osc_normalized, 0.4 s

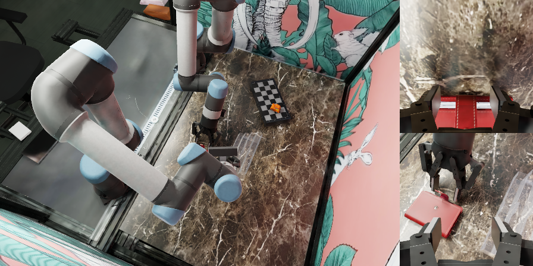R 379 -138 183, -31 56 -77, 88 48 0, 49. L 270 -38 22, 1 -47 -88, 100 3 -1, 50. Camera 488 -523 1135, -20 42 -89, 90 44 0

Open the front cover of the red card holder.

[0.000, 0.000, 0.000, 0.000, 0.000, 0.000, -0.16, 0.000, -0.042, 0.006, -0.047, 0.001, -0.002, -0.17]
